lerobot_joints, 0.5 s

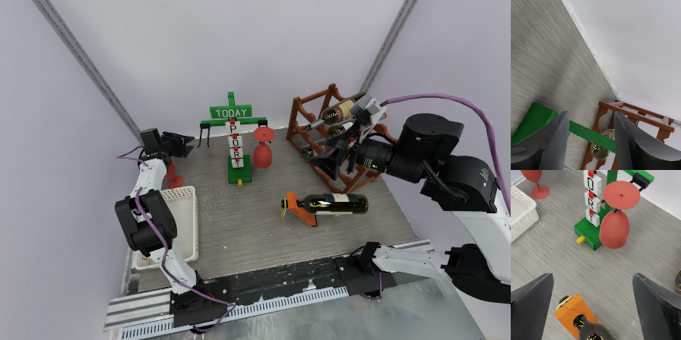R joints 40 66 99 -48 -1 -1, 244 -104 443, 73 62 -27, 65 -76 0, 69. L joints 9 117 93 -9 26 -65, 570 299 180, 82 -30 -49, 40 -31 86, 37. Camera -27 107 824, 53 -8 -84, -17 -99 -1
{"right_j1.pos": 39.5, "right_j2.pos": 66.4, "right_j3.pos": 98.9, "right_j4.pos": -47.8, "right_j5.pos": -0.6, "right_j6.pos": -0.6, "right_grip.pos": 78, "left_j1.pos": 9.4, "left_j2.pos": 117.1, "left_j3.pos": 93.3, "left_j4.pos": -8.6, "left_j5.pos": 25.8, "left_j6.pos": -65.4, "left_grip.pos": 42}

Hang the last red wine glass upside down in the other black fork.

{"right_j1.pos": 39.5, "right_j2.pos": 66.4, "right_j3.pos": 98.9, "right_j4.pos": -47.8, "right_j5.pos": -0.6, "right_j6.pos": -0.6, "right_grip.pos": 80, "left_j1.pos": 12.4, "left_j2.pos": 114.3, "left_j3.pos": 105.2, "left_j4.pos": -36.1, "left_j5.pos": 21.3, "left_j6.pos": -82.2, "left_grip.pos": 41}
